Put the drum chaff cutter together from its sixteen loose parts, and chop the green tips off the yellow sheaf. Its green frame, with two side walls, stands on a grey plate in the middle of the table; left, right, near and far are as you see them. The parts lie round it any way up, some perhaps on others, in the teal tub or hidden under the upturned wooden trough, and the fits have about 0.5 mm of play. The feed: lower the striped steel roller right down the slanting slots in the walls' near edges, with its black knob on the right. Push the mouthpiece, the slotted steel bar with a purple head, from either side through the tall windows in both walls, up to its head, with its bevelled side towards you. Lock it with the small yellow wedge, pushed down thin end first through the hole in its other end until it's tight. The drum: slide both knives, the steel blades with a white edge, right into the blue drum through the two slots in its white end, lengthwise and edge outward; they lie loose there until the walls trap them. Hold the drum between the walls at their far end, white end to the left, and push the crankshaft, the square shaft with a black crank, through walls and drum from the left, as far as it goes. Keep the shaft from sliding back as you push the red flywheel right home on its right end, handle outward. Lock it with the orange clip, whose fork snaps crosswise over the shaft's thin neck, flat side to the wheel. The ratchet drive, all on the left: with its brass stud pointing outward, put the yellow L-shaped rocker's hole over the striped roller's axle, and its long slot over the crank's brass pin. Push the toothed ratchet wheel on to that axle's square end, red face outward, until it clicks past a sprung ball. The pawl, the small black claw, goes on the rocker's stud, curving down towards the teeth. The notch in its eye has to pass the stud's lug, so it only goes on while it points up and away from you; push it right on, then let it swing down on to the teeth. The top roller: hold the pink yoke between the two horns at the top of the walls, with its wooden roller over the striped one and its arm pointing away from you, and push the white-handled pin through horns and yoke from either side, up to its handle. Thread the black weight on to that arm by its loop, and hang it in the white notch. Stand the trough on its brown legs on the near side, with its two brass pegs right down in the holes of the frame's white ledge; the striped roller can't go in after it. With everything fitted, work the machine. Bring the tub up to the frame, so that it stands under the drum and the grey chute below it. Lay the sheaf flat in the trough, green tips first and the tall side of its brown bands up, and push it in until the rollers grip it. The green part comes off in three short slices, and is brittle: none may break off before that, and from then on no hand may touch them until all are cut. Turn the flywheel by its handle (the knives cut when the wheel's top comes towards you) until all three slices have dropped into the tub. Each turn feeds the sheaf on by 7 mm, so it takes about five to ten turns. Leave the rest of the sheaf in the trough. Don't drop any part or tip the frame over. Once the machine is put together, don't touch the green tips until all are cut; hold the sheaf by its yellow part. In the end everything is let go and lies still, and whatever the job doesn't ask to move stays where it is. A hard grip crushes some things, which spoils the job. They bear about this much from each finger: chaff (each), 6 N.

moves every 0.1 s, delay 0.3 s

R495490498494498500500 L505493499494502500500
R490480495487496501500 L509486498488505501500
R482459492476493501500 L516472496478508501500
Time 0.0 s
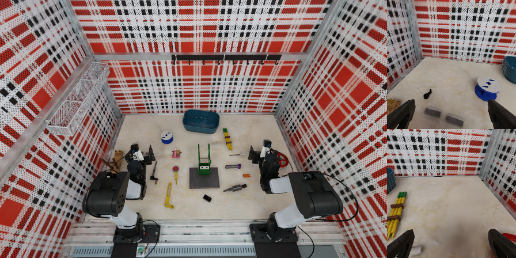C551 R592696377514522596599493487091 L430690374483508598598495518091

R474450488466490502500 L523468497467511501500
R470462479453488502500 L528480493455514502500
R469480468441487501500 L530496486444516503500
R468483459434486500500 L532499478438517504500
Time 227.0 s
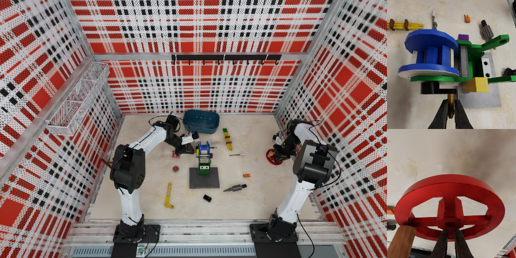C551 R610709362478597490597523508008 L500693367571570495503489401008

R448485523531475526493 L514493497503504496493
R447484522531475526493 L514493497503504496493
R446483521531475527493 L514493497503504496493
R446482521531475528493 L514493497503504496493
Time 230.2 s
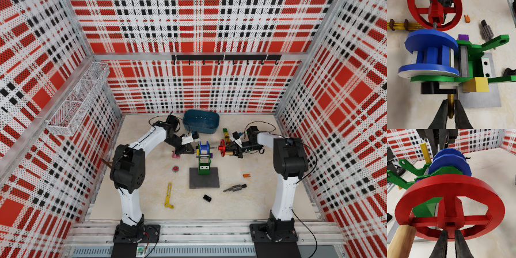C551 R539699373403524496499513599008 L500693367571570495503489401008

R501502499 L514493497503504496493
R501502499 L514493497503504496493
R500502499 L514493497503504496493
R501502499 L514494497503504496493
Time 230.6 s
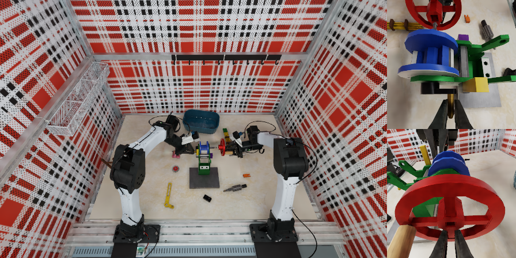C551 R539699373403524496499513599008 L500693367571570495503489401008

R501502499 L514494497503504496493
R500502499 L514493497503504496493
R500502499 L514493497503504496493
R500502499 L514493497503504496493
R501502499 L514493497503504496493
R500502499 L514493497503504496493
R500502499 L514493497503504496493
R499502499 L514494497503504496493
R497503498499500498493 L514493497503504496493
R495503498 L514493497503504496493
R493503498498500498493 L514493497503504496493
R495502499 L514494497503504496493
R498502501 L514493497503504496493
R500502502 L514493497503504496493
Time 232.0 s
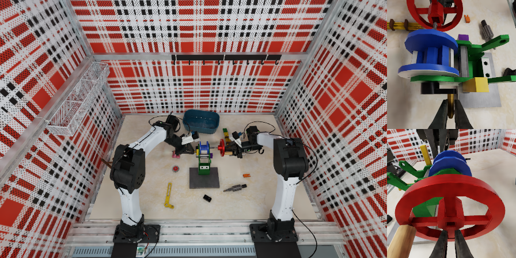C551 R538699372403525495499515599008 L500693367571570495503489401008

R501503502 L514493497503504496493
R501503502 L514493497503504496493
R501503501 L514493497503504496493
R501502501 L514494497503504496493
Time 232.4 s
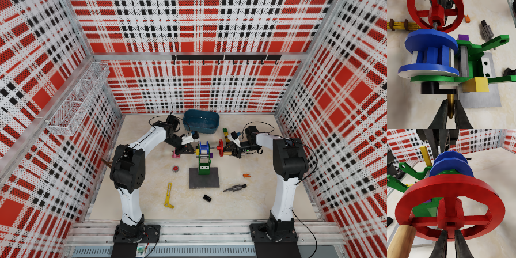C551 R537699372403525495499516599008 L500693367571570495503489401008

R501502501 L514493497503504496493
L514494497503504496493
L514493497503504496493
L514493497503504496493
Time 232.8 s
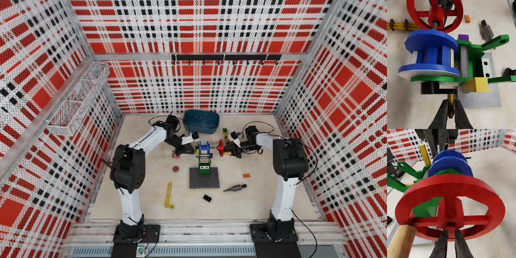C551 R537699372403526495499515599008 L500693367571570495503489401008

L514493497503504496493
R498500500 L514494497503504496493
R496500500 L514493497503504496493
R494500500 L514494497503504496493
R492499499501500501493 L514493497503504496493
R493497499 L514493497503504496493
R494498499 L514494497503504496493
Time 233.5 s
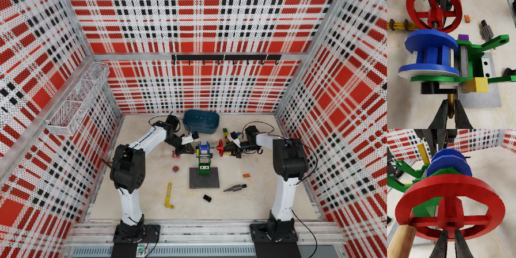C551 R537700373404526496500516599008 L500693367571570495503489401008

R495498500 L514493497503504496493
R497499500 L514494497503504496493
R498499500 L514494497503504496493
R498499499 L514493497503504496493
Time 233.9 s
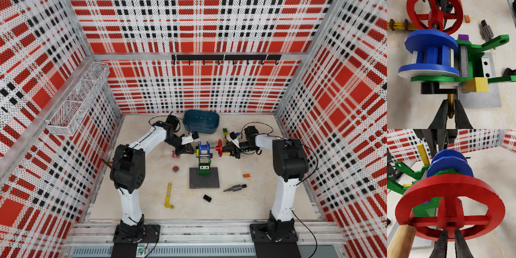C551 R536700373403526496500515599008 L500693367571570495503489401008

R498499499 L514493497503504496493
R498499499 L514493497503504496493
R498499499 L514494497503504496493
L514493497503504496493
L514493497503504496493
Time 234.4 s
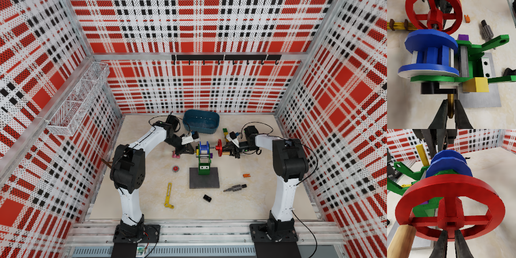C551 R536699373403526496500515599008 L500693367571570495503489401008

L514494497503504496493
L514493497503504496493
R499500499 L514494497503504496493
R497500499 L514494497503504496493
R494500499 L514493497503504496493
R491500500 L514493497503504496493
R492501500 L514493497503504496493
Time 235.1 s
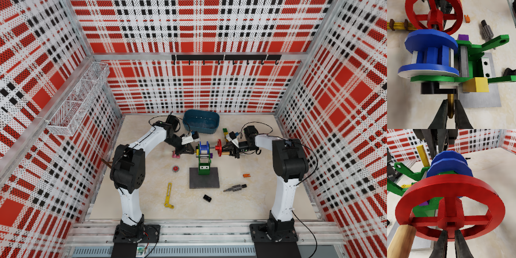C551 R535699373403525496500515599008 L500693367571570495503489401008

R490501500 L514493497503504496493
R491501500 L514494497503503496493
R493501500 L514493497503503496493
R492501500 L514494497503503496493
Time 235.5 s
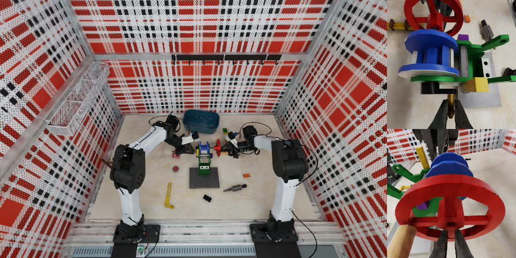C551 R533699373403525496500515599008 L500693367571570495503489401008

R491501500 L514493497503504496493
R492501500 L514494497503504496493
R492501500 L514493497503504496493
R491501500 L514493497503503496493
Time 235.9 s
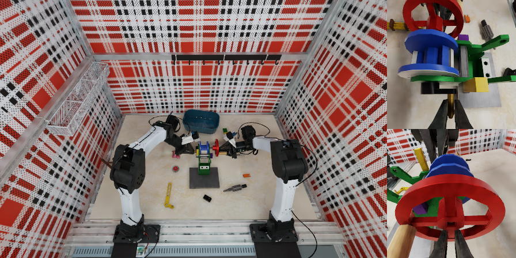C551 R531699373403525496499515599008 L500693367571570495503489401008

R492501500 L514493497503503496493
R493501500 L514493497503504496493
R494501500 L514494497503504496493
R493501499501499499493 L514493497503504496493
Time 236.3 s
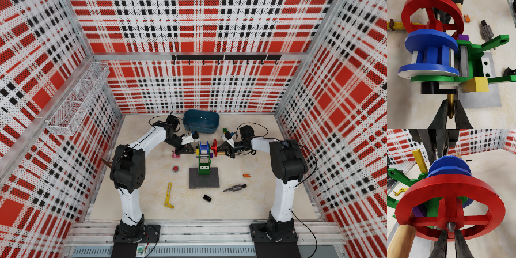C551 R528699372403525496499515599008 L500693367571570495503489401008

R492500498 L514493497503504496493
R492499497501498500493 L514493497503503496493
R491499495501497500493 L514494497503503496493
R490499494501497500493 L514494497503504496493
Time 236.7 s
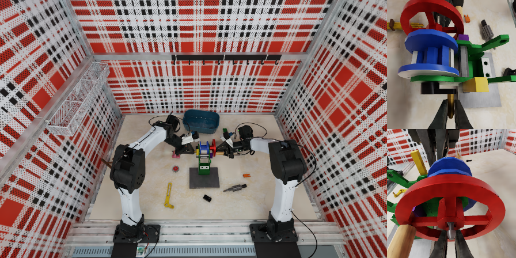C551 R527699372403525496499515599008 L500693367571570495503489401008

R488498494501496501493 L514494497503504496493
R489498494501496501493 L514493497503503496493
R489498494501496501493 L514494497503503496493
R489498494501496501493 L514493497503504496493
R489498494501496501493 L514493497503504496493
R489498494501496501493 L514493497503504496493
R489498494501496501493 L514494497503504496493
R489498494501496501493 L514494497503504496493
R489498494501496501493 L514493497503504496493
R495500496500498500493 L506497499502501498493
R501502499499500500493 L498500500500499500493
L498500500
hold
R500501499500500500515 L499500500500499500515
R500501498500500500515 L499500500500499500515
R500501499500500500513 L498500500500499500513
L494505500500498504500
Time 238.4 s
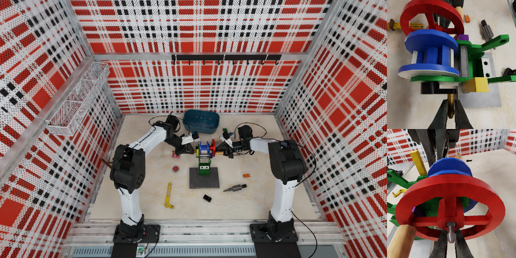C551 R527699372403525496499515599009 L500693367572570495503489401009

R500503501 L493506499500498505500
R500502501 L493506499500498504500
R500503501 L493506499500498504500
R500503501 L493506499500498504500
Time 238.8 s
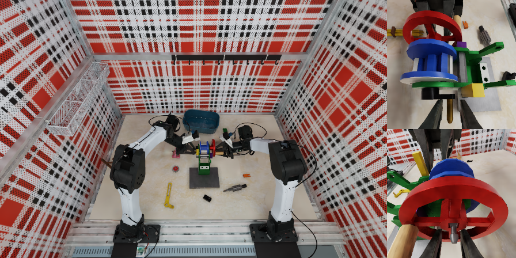C551 R527699372403525495499515599022 L502691368574567494502490401022

R508501502 L489500499499499504500
R517499503 L485494500499499503500
R533495501500500494500 L472485501498494503500
R546492498500500489500 L460477503499489503500
R554492490503498477507 L450476505500478504500
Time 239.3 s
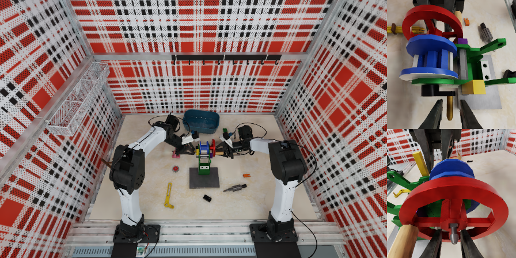C551 R528698372403525495498515599022 L499692367572569495504488401022

R556498477503496466507 L445483503498468505500
R550502465503493457509 L444494501495461507500
R546500461505491453505 L443498507494457507500
R545503464506491450508 L442498512495455507500
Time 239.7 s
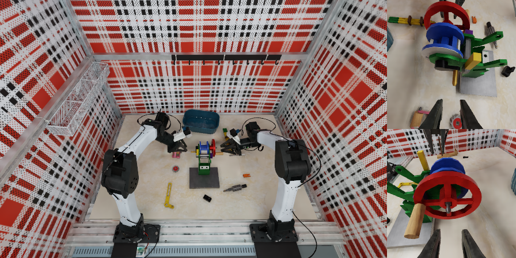C551 R542695372410543497502511599030 L484684367569572511527490404022

R545508467505492449506 L440498514495454507500
R543513469504493449508 L439497513495453507500
R543516470504494448505 L439497512495453507500
R543518471504495448505 L437498511495452507500
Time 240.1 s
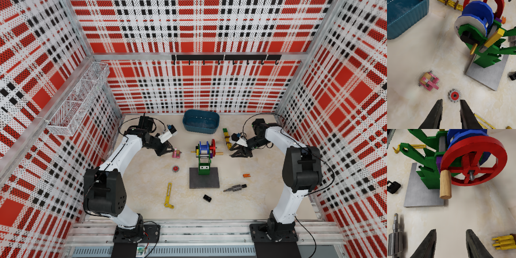C551 R551693363432573496498503600039 L469683367556577532561489421022

R542518472505497447500 L435499509495452507500
R538519475506498448500 L434499509495451508500
R535519477508499448500 L433498507496451508500
R533526485508500456500 L442498506496458507500
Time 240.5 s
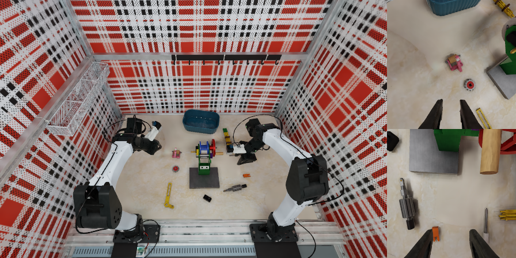C551 R557697354471596497488499599045 L452680370532581549589492456022

R533533493508502464500 L450496505497464506500
R532531503507503476500 L466494504499476505500
R528527510506504484500 L479495505500486504500
R520517512505503490500 L487498504500492503500
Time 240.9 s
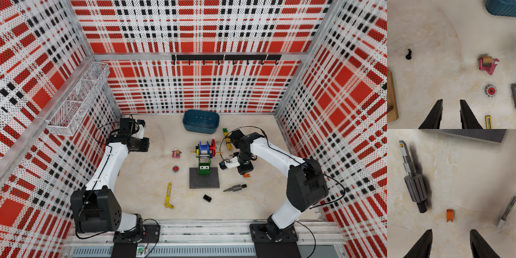C551 R561706344511599500482502598045 L435680370505585552600497496022

R514509510504502493500 L490498504500495502500
R512503507502502494500 L492498504500496502500
R512502505501502494500 L493498504500497502500
R513502503500502494500 L494499504
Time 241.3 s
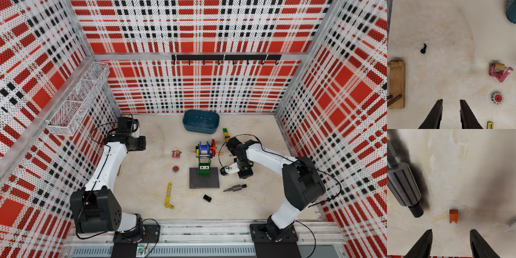C551 R565713346520598505484498599045 L432680370498585553600499506022

R512502502499501494500 L496500504
R511502501499501495500 L498502502
R507501500499500496500 L499502501
R504499500
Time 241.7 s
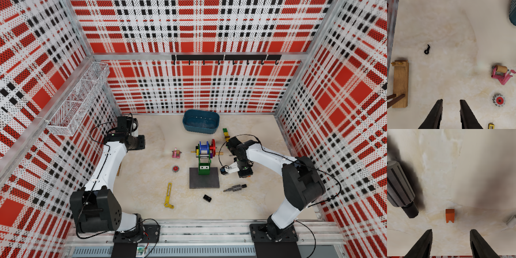C551 R567713347522597506485498599045 L431679371495585553600500509022

R502499499
hold
hold
hold
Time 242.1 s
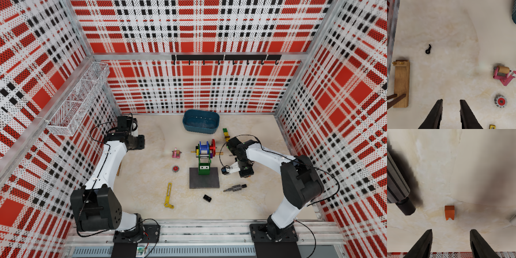C551 R569714347525597505485499599045 L430679371495585552600500509022

hold
R499499501
R498499501
R498499501
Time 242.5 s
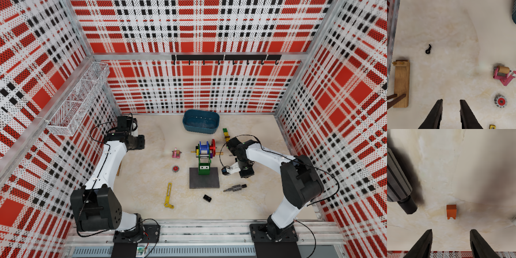C551 R569714346526597504485499599045 L430679371495585552600500509022

hold
hold
hold
R502508501
R504514501
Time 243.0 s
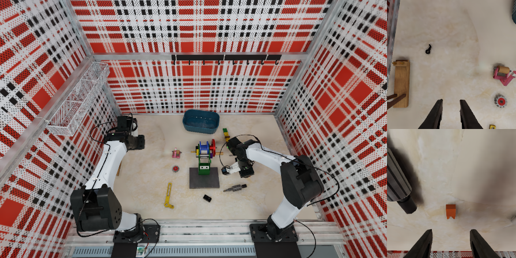C551 R569713347525597505485499599045 L430679371495585552600500509022

R505517502
R506519500500500501500
R505518500
R504516500
R503514500
R502511500
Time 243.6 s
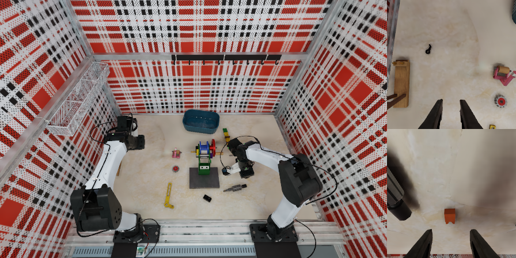C551 R570717347525597504486499599045 L430679371495585552600500509022

R503511499
R503512499
R504514497
R503511497
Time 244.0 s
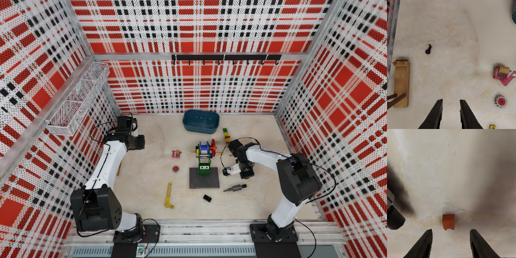C551 R571720348525597505486498599045 L430679371495585552600500509022

R502508497
R501506498
R502505498
R502505497
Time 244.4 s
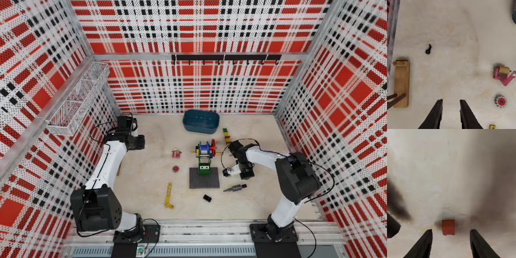C551 R571722348525597505486498599045 L430679371495585552600500509022

R502504497
R501503498
hold
hold
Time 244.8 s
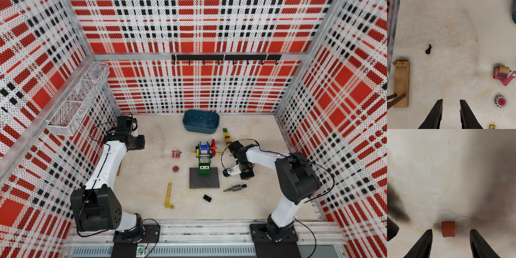C551 R572723348525597505485498599045 L430679371495585552600500509022

hold
R500502499
R499504499
R499506499
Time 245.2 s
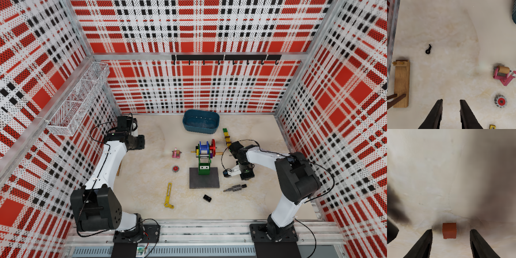C551 R572723348525597505485498599045 L430679371495585552600500509022

R499507500
R499504500
R499504500
R499504500
R499504500
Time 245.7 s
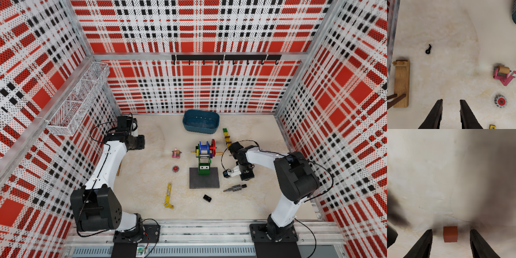C551 R572724347525597505485499599045 L430679371495585552600500509022

R499504500
R499504500
R499504500
R499504500
R499502500500501500462
R499500500500501500462
R498500502501501501480
R497500504502501501493
R497500504502501501493
R497500504502501501493
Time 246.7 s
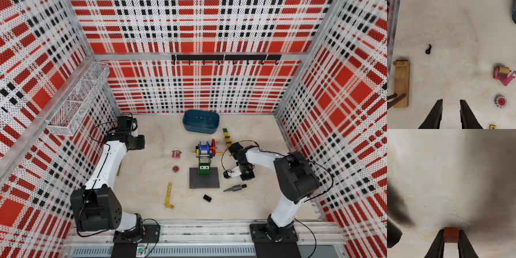C551 R572724346526597503485501599015 L430679371495585552600500509022

R497500504
R497500504
R497500504
R497500504
R497492504
R497483504
R497466503
R497450503
R498434500
R500427496
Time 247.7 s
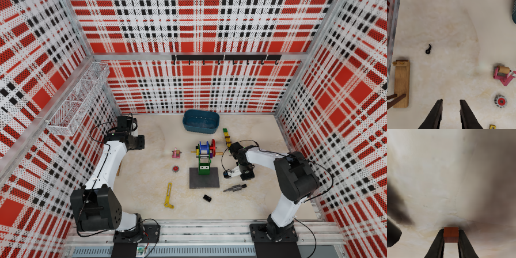C551 R572721348526597504485500599015 L430679371495585552600500509022

R495431497496503507490
R491437498491505514490
R482450504487508522490
R477462506484509528490
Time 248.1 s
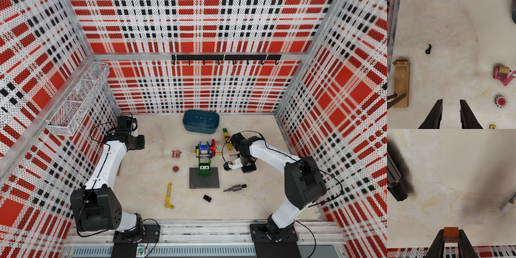C551 R569701352521598508486495599015 L430679371495585552600500509022

R470475506481508532490
R465478505480507534490
R461476507482507536490
R459474509483508538490
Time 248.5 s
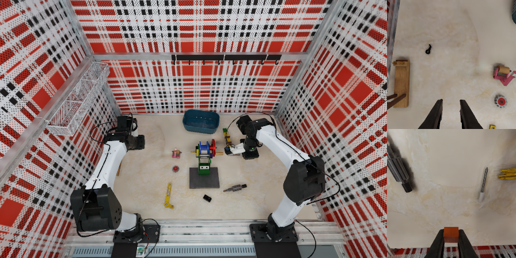C551 R565690359499600500497500600015 L430679371495585552600500509022

R459473509484509539490
R459473511484509539490
R458472512484510539490
R457472514484510540490
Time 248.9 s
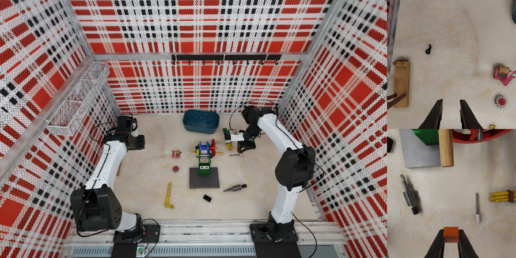C551 R556685366465593488504514599015 L430679371495585552600500509022

R458472516484511540490
R459471518484511540490
R459472520485512540490
R459473521485512541490
